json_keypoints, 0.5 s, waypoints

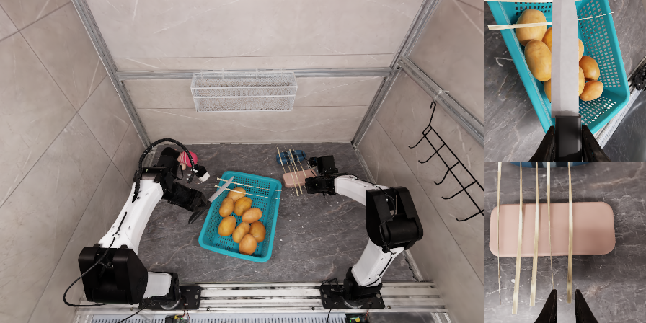R 424 -249 63, 52 8 -85, 15 -99 0, 18. L 250 193 205, 11 -59 -80, -52 -72 46, 24. Camera -133 54 883, 65 1 -76, 0 -100 -1
{"right": {"points": [361.7, -258.5, 165.4, 420.9, -230.5, 63.1, 426.5, -268.1, 63.1]}, "left": {"points": [236.7, 264.2, 300.6, 238.7, 177.4, 215.0, 261.3, 208.6, 194.9]}}

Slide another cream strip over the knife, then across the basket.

{"right": {"points": [367.7, -262.7, 148.6, 431.8, -236.5, 48.7, 436.1, -274.6, 48.8]}, "left": {"points": [236.7, 264.1, 300.6, 245.0, 185.8, 209.5, 255.4, 200.2, 200.3]}}
